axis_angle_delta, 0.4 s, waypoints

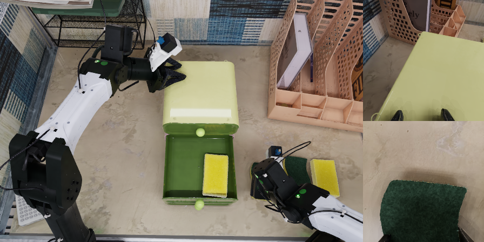R 209 -200 22, 46 1 -89, -6 -100 -5, 61. L 454 61 239, 26 -86 -43, -96 -29 2, 35. Camera 10 40 858, 43 2 -90, 2 -100 -1

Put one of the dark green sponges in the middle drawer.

right position: -0.7 1.0 14.6; rotation: -0.58 0.77 0.26 1.4; gripper: 5.6
left position: -0.3 0.6 -2.9; rotation: 0.48 0.83 0.28 6.1; gripper: 3.6
